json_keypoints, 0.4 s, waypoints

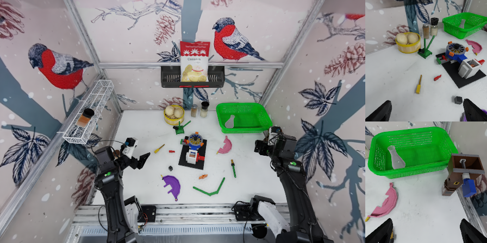R 283 -378 225, 77 -19 -60, -22 -98 4, 87. L 250 277 228, 76 -53 -38, -57 -82 0, 88. Camera -127 74 901, 65 -1 -76, -1 -100 1
{"right": {"points": [190.1, -354.6, 297.3, 294.6, -325.4, 223.0, 271.3, -430.2, 226.8]}, "left": {"points": [159.1, 340.9, 273.4, 218.9, 232.8, 228.0, 281.1, 321.7, 227.8]}}

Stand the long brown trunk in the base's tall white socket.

{"right": {"points": [195.8, -414.0, 285.1, 306.5, -390.9, 218.0, 276.7, -494.3, 219.4]}, "left": {"points": [159.1, 341.0, 273.5, 219.1, 233.0, 228.1, 281.0, 321.6, 227.9]}}
